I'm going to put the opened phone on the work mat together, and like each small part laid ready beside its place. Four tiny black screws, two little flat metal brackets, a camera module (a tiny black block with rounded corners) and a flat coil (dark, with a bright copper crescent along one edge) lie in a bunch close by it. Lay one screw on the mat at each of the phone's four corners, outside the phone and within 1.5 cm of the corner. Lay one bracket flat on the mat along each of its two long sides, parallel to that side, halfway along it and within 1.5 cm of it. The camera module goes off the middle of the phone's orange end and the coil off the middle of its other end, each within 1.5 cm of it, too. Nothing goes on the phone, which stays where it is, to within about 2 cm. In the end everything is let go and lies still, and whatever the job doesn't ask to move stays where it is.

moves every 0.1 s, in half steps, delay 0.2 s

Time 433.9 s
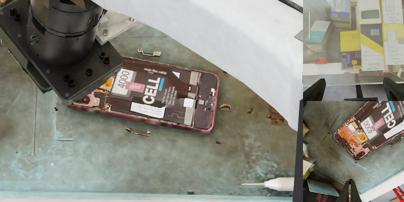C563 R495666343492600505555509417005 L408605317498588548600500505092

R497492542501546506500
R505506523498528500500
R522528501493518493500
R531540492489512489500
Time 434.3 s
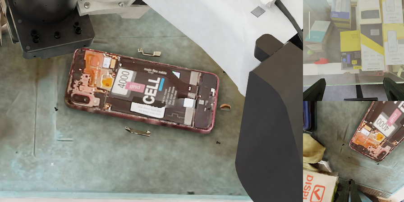C563 R493668350492600506531508405005 L408605317498588548600500505092

R529526495493510491500
R522514501497508496500
R517502506500506498500
R515496510500506498500
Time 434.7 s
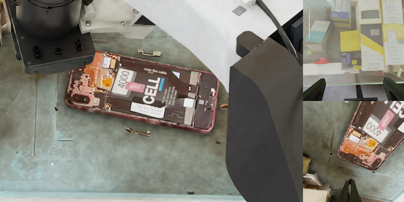C563 R495673347497600501529502404005 L408605317498588548600500505092

R513492512502506500500
R510490513504506500500
R509492511502506500500
R505492507
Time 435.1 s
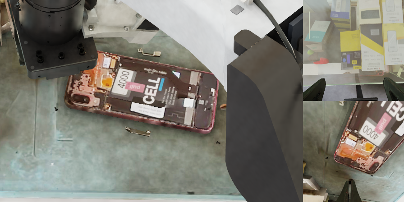C563 R496674347497600500528501404005 L408605317498588548600500505092

R502492504
R500492504
R500492502
R498492502
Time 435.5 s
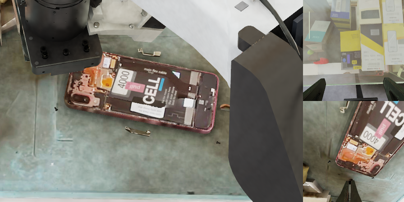C563 R497674348498600500527501404005 L408605317498588548600500505092

R498492502
R498492502
R498492504
R498492504
R496492503
R498494504
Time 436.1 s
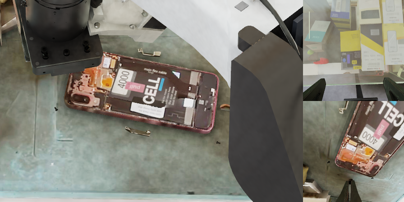C563 R497674348498600500527501404005 L408605317498588548600500505092

R498496504
hold
hold
hold
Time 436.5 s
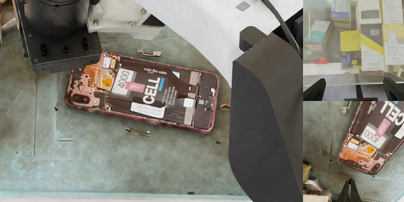C563 R496673349497600501527502404005 L408605317498588548600500505092

hold
R502508498
R502518496496500498500
R505528495495500495500
R505536493495500493500
R505534493495500493500
R505534493495500493500
R505532493495500495500
R503530492495500495500
R503530492495500495500
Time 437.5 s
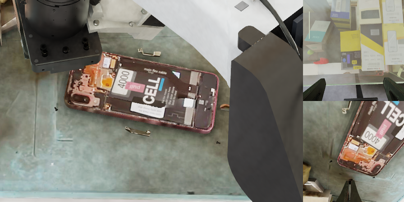C563 R497674349498600501527501404005 L408605317498588548600500505092

R503528492495500495500
R503518494
R500508496
hold
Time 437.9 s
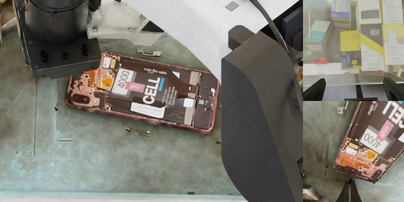C563 R497677348500600499526499404005 L408605317498588548600500505092

hold
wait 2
R500502500500498500514
R500502500500498500505
R491416509514498514500
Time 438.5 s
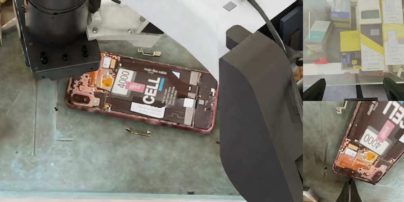C563 R497677348500600499526499404010 L408605317498588548600500505092

R484332516531498528500
R488328519533492528500
R494346517529486524500
R528386517527464513540
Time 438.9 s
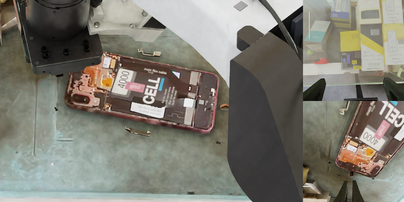C563 R496666349494600506526507404010 L408605317498588548600500505092

R558414521526444503540
R589410529531430498530
R605394535539420497512
R615394536541414491506
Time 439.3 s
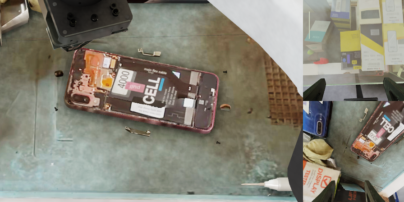C563 R505654353488598515548519414057 L408605317498588548600500505092

R621406533540410485500
R598430526534424484500
R573448517526438485500
R536460506519458490500
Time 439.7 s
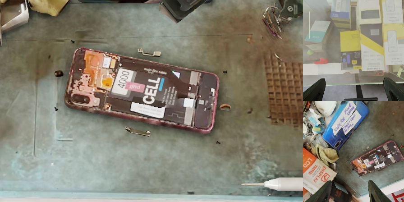C563 R522644358485596524573527437060 L408605317498588548600500505092

R514464502515474496500
R506462501512486499500
R506460501512492503500
R506460501512494503500
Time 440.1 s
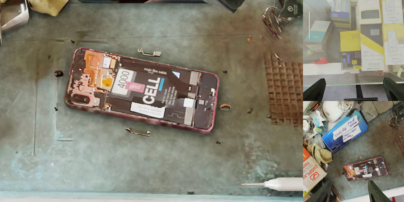C563 R526644358486596524583524450060 L408605317498588548600500505092

R506460501512496503500
R504466502510498503500
R504478502506500503500
R504494502
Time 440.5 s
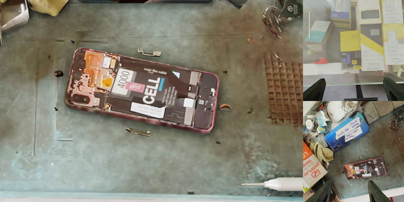C563 R526640358485595528584527454060 L408605317498588548600500505092

hold
hold
hold
hold
